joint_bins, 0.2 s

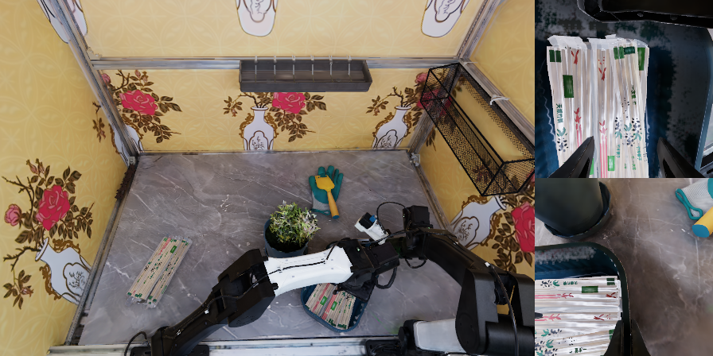R joints -7 79 38 -33 -40 -51, 264 -232 66, 31 61 -73, 79 -60 -16, 6. L joints -73 134 117 -59 -6 -39, 165 -182 57, 16 -19 -97, -56 -83 7, 61. Camera -137 62 882, 65 -2 -76, -3 -100 0

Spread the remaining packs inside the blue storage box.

128 128 128 128 128 128 0 128 128 128 128 128 128 168
